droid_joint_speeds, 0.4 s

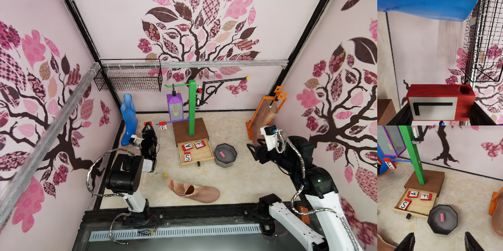R joints 14 39 63 -51 -9 -2, 214 -222 347, 81 37 -45, 39 -92 -4, 54. L joints -7 98 30 71 -17 -92, 440 294 203, 99 16 5, -6 3 100, 65. Camera -137 84 911, 64 -3 -77, -4 -100 0

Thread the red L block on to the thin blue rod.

[0.00, 0.01, 0.01, -0.01, -0.01, 0.00, 0.40, 0.01, 0.00, 0.00, 0.01, 0.02, 0.01, 0.73]
